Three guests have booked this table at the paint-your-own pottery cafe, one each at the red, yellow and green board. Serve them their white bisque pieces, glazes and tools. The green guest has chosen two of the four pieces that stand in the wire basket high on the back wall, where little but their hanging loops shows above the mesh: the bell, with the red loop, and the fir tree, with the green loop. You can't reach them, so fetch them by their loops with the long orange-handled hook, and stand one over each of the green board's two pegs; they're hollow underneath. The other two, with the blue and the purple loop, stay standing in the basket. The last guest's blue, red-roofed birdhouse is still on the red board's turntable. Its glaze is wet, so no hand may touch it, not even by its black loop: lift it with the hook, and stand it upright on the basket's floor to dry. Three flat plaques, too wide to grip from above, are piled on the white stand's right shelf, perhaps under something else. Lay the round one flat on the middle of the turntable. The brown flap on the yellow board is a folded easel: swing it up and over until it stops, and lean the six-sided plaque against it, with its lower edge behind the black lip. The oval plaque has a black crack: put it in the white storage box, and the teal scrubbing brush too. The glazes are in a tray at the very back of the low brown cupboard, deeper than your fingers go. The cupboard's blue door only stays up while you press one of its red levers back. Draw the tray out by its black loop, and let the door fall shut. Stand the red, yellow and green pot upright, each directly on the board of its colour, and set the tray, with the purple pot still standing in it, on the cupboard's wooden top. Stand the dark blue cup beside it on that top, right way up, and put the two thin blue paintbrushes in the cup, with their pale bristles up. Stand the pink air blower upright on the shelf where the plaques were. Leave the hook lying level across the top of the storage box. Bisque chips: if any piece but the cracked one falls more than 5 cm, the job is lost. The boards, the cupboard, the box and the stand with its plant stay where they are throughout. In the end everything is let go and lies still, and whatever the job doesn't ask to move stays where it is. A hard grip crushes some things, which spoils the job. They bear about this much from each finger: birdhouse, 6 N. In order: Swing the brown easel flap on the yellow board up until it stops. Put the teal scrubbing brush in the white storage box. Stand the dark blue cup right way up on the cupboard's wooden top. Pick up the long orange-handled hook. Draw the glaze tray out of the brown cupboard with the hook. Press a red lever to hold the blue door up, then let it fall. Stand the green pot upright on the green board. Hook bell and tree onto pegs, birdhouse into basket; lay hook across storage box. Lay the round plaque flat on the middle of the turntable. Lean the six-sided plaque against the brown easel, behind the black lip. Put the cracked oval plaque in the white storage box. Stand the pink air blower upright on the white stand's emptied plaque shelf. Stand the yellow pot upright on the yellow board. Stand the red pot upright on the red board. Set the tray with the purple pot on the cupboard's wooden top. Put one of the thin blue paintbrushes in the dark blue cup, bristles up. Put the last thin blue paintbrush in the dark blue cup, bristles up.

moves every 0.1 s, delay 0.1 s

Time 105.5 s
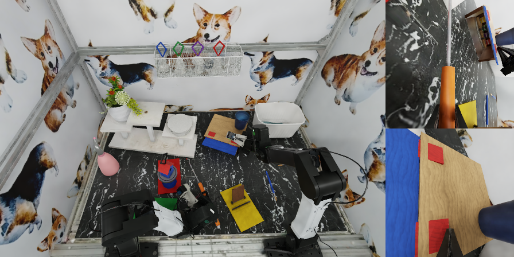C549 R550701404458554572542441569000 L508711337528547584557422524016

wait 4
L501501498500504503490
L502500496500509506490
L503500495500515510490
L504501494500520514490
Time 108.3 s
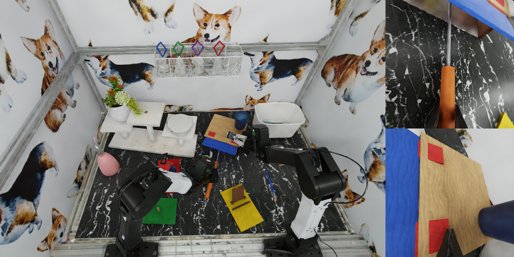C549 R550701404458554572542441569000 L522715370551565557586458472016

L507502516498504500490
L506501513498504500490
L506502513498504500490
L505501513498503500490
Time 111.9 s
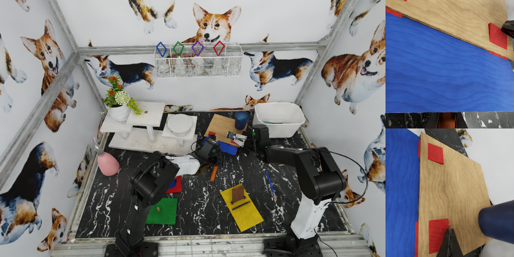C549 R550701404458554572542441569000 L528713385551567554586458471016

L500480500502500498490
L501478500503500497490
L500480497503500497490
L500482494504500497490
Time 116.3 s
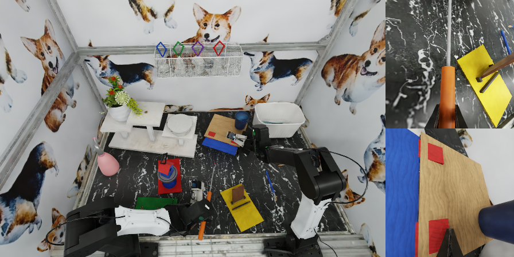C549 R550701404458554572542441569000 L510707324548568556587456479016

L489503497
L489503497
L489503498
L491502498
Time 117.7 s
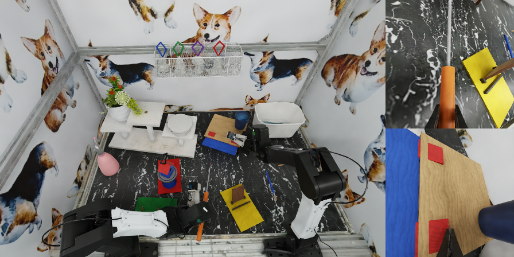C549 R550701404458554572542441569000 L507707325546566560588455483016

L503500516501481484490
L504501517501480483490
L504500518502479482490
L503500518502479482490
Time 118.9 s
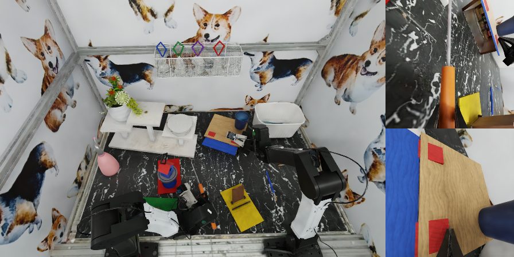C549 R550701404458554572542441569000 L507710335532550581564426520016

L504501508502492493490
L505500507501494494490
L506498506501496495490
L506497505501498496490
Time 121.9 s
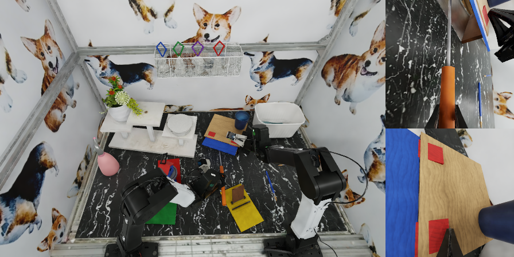C549 R550701404458554572542441569000 L531711359559550563563422503016

L515502525499507501490
L513502523499506501490
L511503516499506501490
L510503512499505501490
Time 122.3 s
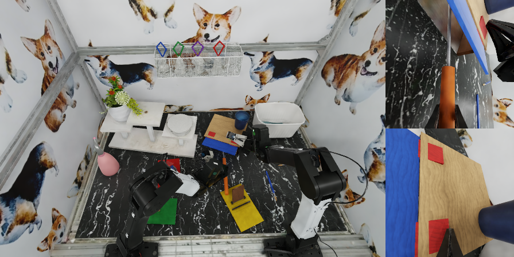C549 R550701404458554572542441569000 L535711370560550563563422502016

L509503509499505501490
L509503509499505501490
L508502510499504500490
L508502511499504500490
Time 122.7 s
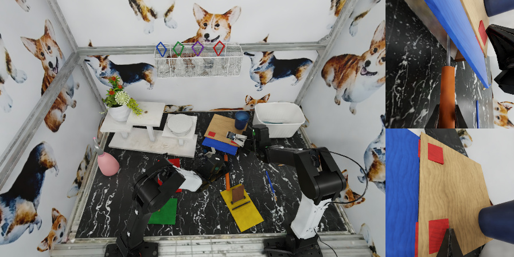C549 R550701404458554572542441569000 L537711374560550562563422501016

L508502511499504500490
L508502511499504501490
L508501511499504500490
L508500511499503500490
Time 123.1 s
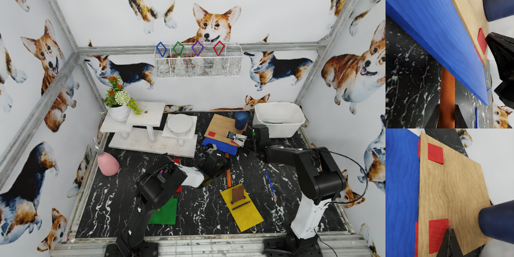C549 R550701404458554572542441569000 L539711379560550563563422502016

L507500509500503500490
L506499507500503500490
L505501503499504500490
L504503500499505500490
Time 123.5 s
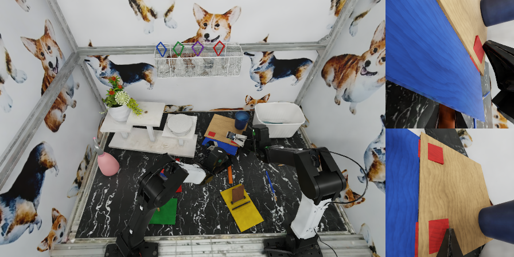C549 R550701404458554572542441569000 L540711382560549563563422502016

L500501499499505500490
L497499498500506500490
L494498500500505499490
L492497500500505499490
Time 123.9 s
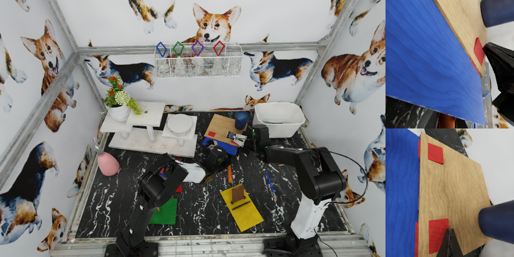C549 R550701404458554572542441569000 L540711383560550562563422501016

L490498501500504499490
L489497501500503499490
L492495501501503499490
L493493501501503499490
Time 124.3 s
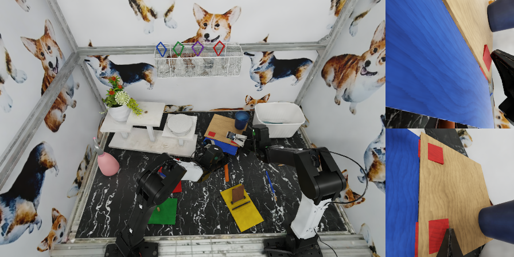C549 R550701404458554572542441569000 L537712385560551562563423502016

L495492500501502499490
L495492500
L496490498502502498490
L496489497502503498490
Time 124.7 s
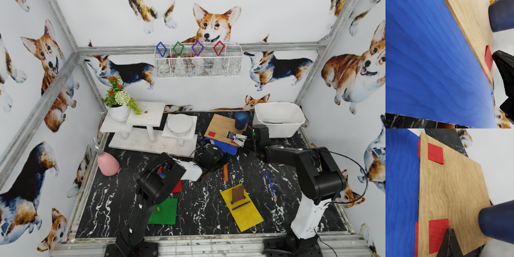C549 R550701404458554572542441569000 L536713385560551561563423502016

L496489495502502498490
L497487494503501497490
L497486491503501497490
L498485488502501497490
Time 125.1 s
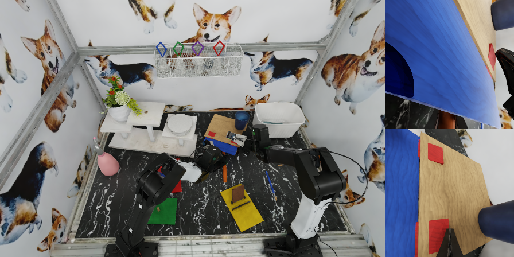C549 R550701404458554572542441569000 L535714384560551561564423502016

L498485486502501498490
L497485486502501497490
L497485484502501497490
L497484483502501496490
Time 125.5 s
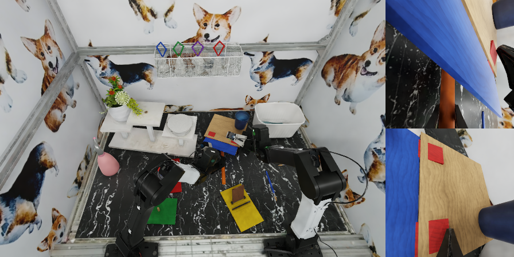C549 R550701404458554572542441569000 L533714382560552561564423502016

L496484480502501496490
L495485477502501496490
L495485475502501496490
L495485475502500496490
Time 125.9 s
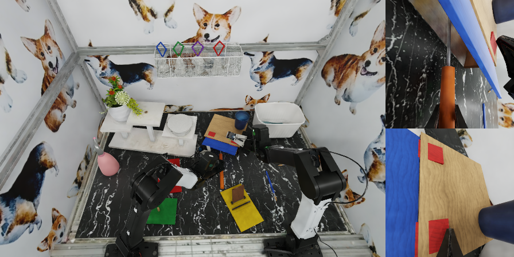C549 R550701404458554572542441569000 L530714375560552561564424501016

L496485476502500496490
L496485476502501496490
L498485483502501496490
L498486484502501496490
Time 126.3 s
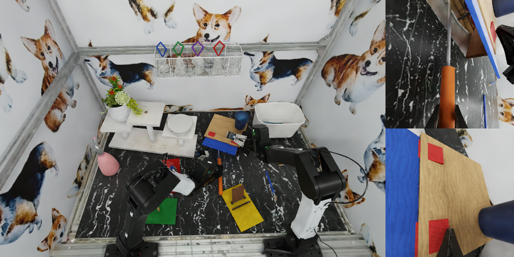C549 R550701404458554572542441569000 L528713369559552562565424502016

L498486485502501496490
L498487483501501496490
L498487484501501496490
L499488486501502496490
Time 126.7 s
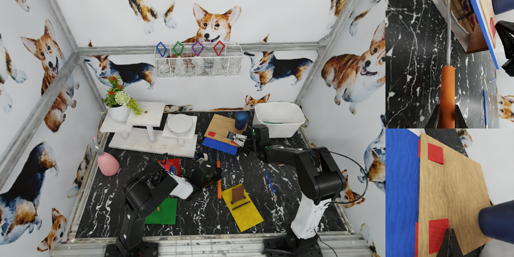C549 R550701404458554572542441569000 L527713366559551562565424502016

L499489486501502497490
L500490488501502497490
L499490488501502497490
L498492488500502497490
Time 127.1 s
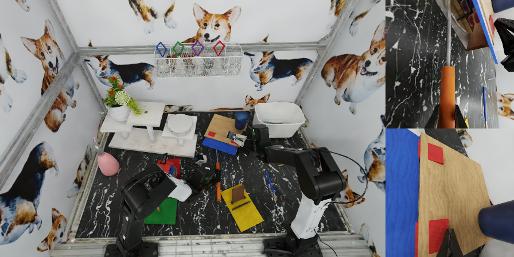C549 R550701404458554572542441569000 L526713363559551562564424501016

L499491490500502497490
L501491491500502497490
L502491492500502497490
L502491492500502497490
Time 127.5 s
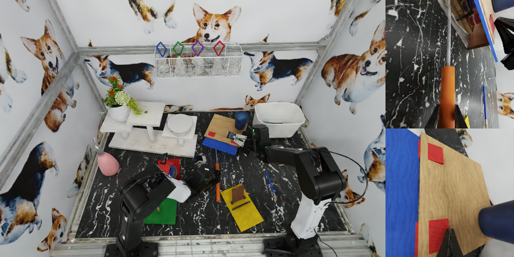C549 R550701404458554572542441569000 L525713362560551562564423502016

L502491493500502497490
L502491493500502497490
L502492494500502498490
L502494496
L502498497
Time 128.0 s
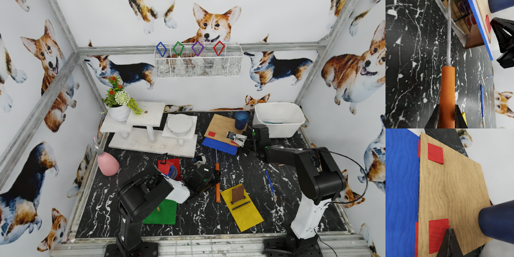C549 R550701404458554572542441569000 L525711361561550562563422501016

L501501497
L501502498
L500502498
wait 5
L499500499501500499490
L498499498
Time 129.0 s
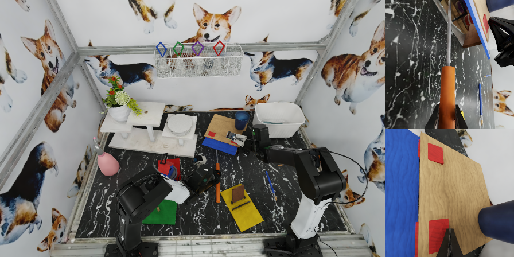C549 R550701404458554572542441569000 L525710361561550561563422501016

L495498494
L494496491
L493495488501498498490
L492495487501497498490
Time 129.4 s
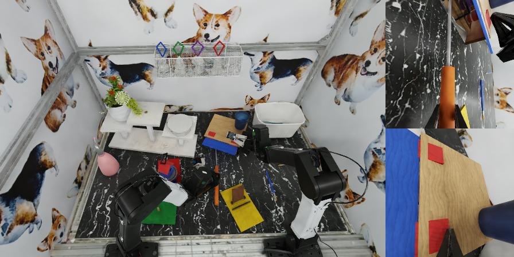C549 R550701404458554572542441569000 L524711357562550560563422500016

L492496486501496498490
L491496486502495499490
L491496485502495499490
L490497486502494499490
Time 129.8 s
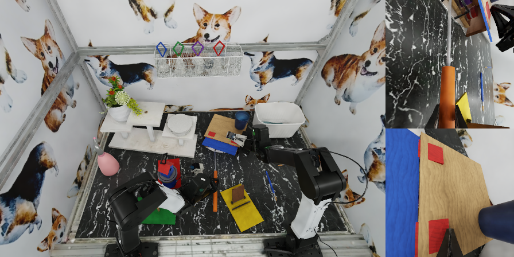C549 R550701404458554572542441569000 L522711350562550560563422500016

L490497487501494499490
L490497488501494499490
L490498489501494499490
L489499489501494499490
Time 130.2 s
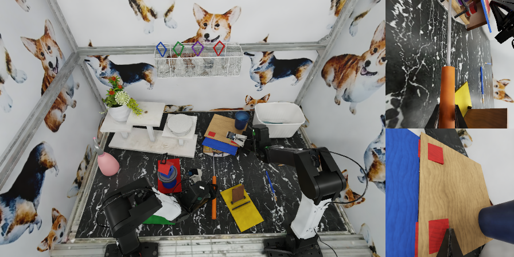C549 R550701404458554572542441569000 L520711343562550560563422501016

L489500489501494499490
L489500489501494500490
L490500490501494500490
L490501490500494500490
